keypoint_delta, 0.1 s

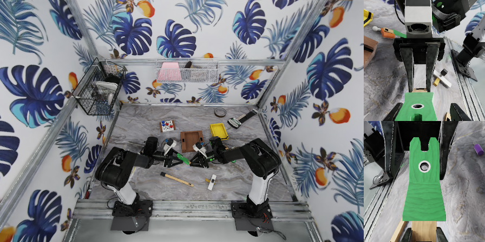R 61 843 366, -94 26 -24, -9 49 87, 24. L -6 802 374, 98 19 -6, 5 -51 -86, 50. Camera 907, 0 78 63, 100 0 0

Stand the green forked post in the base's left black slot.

R500500500499507511501494489 L500500503501507512497500506
